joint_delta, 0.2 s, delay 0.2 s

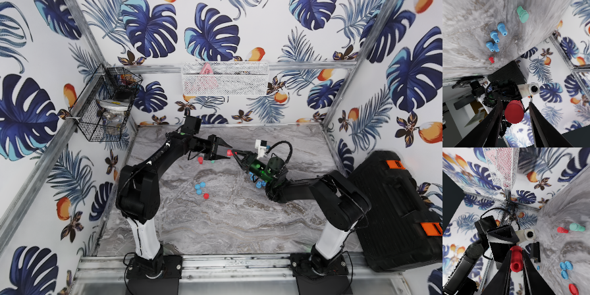R joints 32 102 40 67 -20 78, 375 -7 224, 62 78 9, 24 -8 -97, 17. L joints -20 108 88 -33 58 -98, 380 21 224, 3 -90 -43, 84 -21 50, 44. Camera -130 45 881, 63 0 -77, -1 -100 -2

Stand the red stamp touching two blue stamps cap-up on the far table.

R500498505507506507494 L499504499503497503474
